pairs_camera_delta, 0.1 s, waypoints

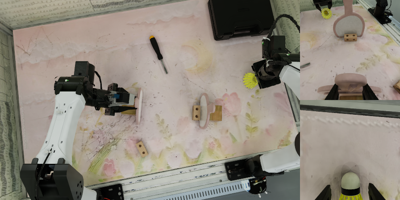R 459 -94 826, 33 6 94, 28 95 -15, 50. L -55 10 688, 89 14 44, -9 99 -13, 32. Camera 832, 0 -15 -99

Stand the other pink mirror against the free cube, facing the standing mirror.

R: position x=+3 y=+0 z=+11 rotation rx=+0.3 ry=-0.6 rz=-1.3 grip=+1 | L: position x=-4 y=+3 z=+4 rotation rx=-0.7 ry=+0.1 rz=-1.3 grip=-32
